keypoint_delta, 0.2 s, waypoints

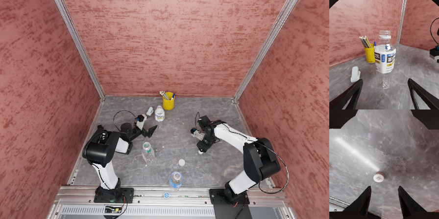R 261 822 377, 1 100 2, 72 -2 69, 55. L -79 749 512, 71 10 70, 70 -3 -71, 91. Camera 875, 1 77 64, 100 -2 0

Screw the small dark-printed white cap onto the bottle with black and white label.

R499504496505498494498501488 L502499502500497501500494501
